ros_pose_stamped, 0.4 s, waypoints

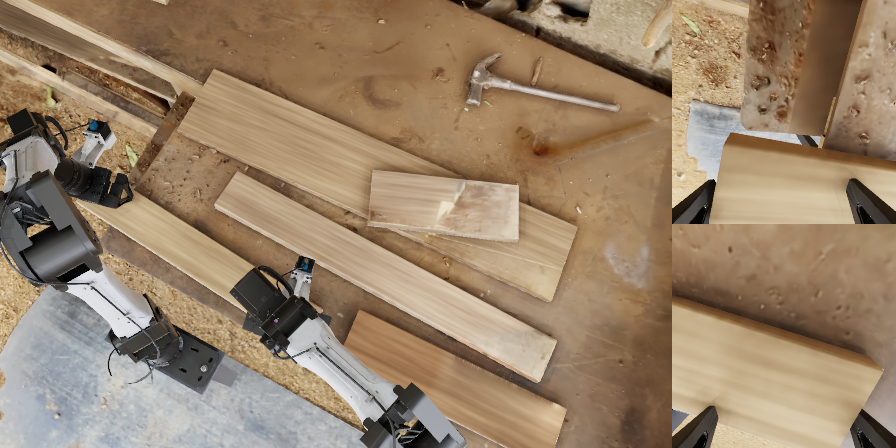R 142 131 25, 13 16 -98, 20 -97 -13, 95. L 199 566 23, 21 -12 -97, 19 -97 16, 94. Camera 24 -32 1144, 28 15 -95, 47 -88 0
right_pose: {position: {x: 0.1423, y: 0.1313, z: 0.0248}, orientation: {x: -0.990, y: -0.095, z: -0.073, w: 0.074}}
right_gripper: {position: 0.0946}
left_pose: {position: {x: 0.1991, y: 0.5658, z: 0.0228}, orientation: {x: 0.987, y: 0.103, z: 0.100, w: 0.070}}
left_gripper: {position: 0.0944}

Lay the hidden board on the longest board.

right_pose: {position: {x: 0.1456, y: 0.1647, z: 0.0619}, orientation: {x: -0.986, y: -0.094, z: -0.083, w: 0.110}}
left_pose: {position: {x: 0.1923, y: 0.5297, z: 0.0462}, orientation: {x: 0.985, y: 0.104, z: 0.082, w: 0.108}}
left_gripper: {position: 0.0946}
